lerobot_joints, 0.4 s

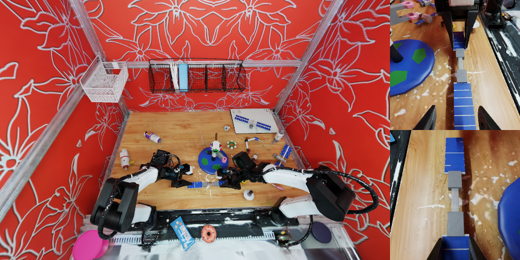R joints 38 79 30 -12 -34 -43, 162 -59 48, -2 69 -72, 100 -1 -3, 31. L joints -15 76 27 -20 58 64, 175 106 84, -3 -87 -48, -100 3 0, 49. Camera -148 96 863, 64 -2 -77, -3 -100 1
{"right_j1.pos": 38.4, "right_j2.pos": 79.0, "right_j3.pos": 29.9, "right_j4.pos": -11.8, "right_j5.pos": -33.7, "right_j6.pos": -42.7, "right_grip.pos": 33, "left_j1.pos": -14.7, "left_j2.pos": 75.5, "left_j3.pos": 26.8, "left_j4.pos": -19.6, "left_j5.pos": 58.0, "left_j6.pos": 64.3, "left_grip.pos": 53}

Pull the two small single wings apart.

{"right_j1.pos": 37.9, "right_j2.pos": 77.3, "right_j3.pos": 30.7, "right_j4.pos": -11.6, "right_j5.pos": -33.5, "right_j6.pos": -41.5, "right_grip.pos": 0, "left_j1.pos": -14.6, "left_j2.pos": 75.7, "left_j3.pos": 27.1, "left_j4.pos": -19.7, "left_j5.pos": 58.1, "left_j6.pos": 64.6, "left_grip.pos": 53}
